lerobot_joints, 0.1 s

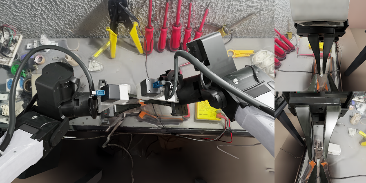R joints 28 122 95 -41 -50 -61, 357 27 123, -15 80 -58, 98 17 -2, 3. L joints -16 102 51 14 59 31, 351 59 135, 16 -94 -31, -98 -18 2, 16. Camera 276 23 609, 21 7 -98, 8 -100 -5
{"right_j1.pos": 27.9, "right_j2.pos": 121.9, "right_j3.pos": 95.1, "right_j4.pos": -41.4, "right_j5.pos": -50.4, "right_j6.pos": -60.8, "right_grip.pos": 4, "left_j1.pos": -15.9, "left_j2.pos": 101.6, "left_j3.pos": 51.2, "left_j4.pos": 13.5, "left_j5.pos": 59.3, "left_j6.pos": 31.2, "left_grip.pos": 17}

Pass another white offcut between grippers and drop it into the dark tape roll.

{"right_j1.pos": 27.8, "right_j2.pos": 121.9, "right_j3.pos": 94.9, "right_j4.pos": -41.3, "right_j5.pos": -50.2, "right_j6.pos": -60.7, "right_grip.pos": 0, "left_j1.pos": -16.9, "left_j2.pos": 102.4, "left_j3.pos": 51.2, "left_j4.pos": 15.7, "left_j5.pos": 58.2, "left_j6.pos": 29.9, "left_grip.pos": 18}
